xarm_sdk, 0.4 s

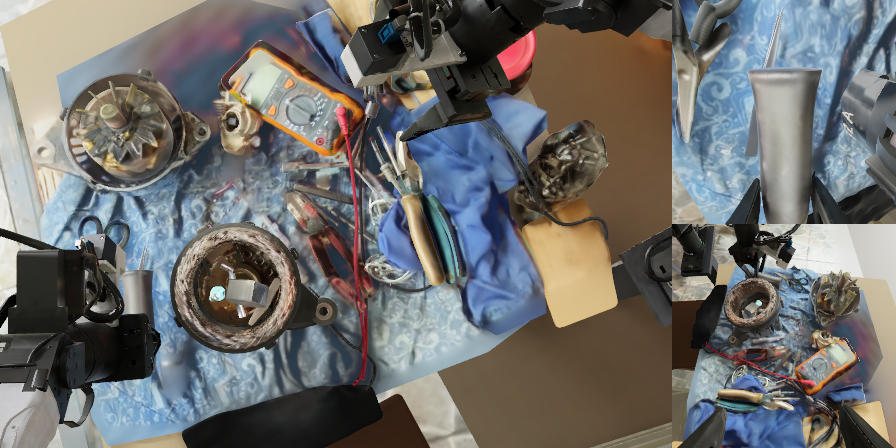R 278 -90 277, 4 69 -73, 100 -7 -1, 76. L 219 242 45, 0 -28 -96, -39 -88 26, 34. Camera 85 69 1036, 15 -8 -99, -47 -88 0
right.set_servo_cartesian([278.2, -89.6, 277.5, -179.5, -43.5, 85.7])
right.set_gripper_position(706)
left.set_servo_cartesian([219.2, 241.7, 45.3, 165.1, -6.1, -22.2])
left.set_gripper_position(311)

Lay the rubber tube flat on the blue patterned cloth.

right.set_servo_cartesian([278.1, -89.6, 277.6, -179.4, -43.5, 85.7])
right.set_gripper_position(705)
left.set_servo_cartesian([187.8, 280.6, 54.1, 165.7, -7.2, -0.6])
left.set_gripper_position(210)
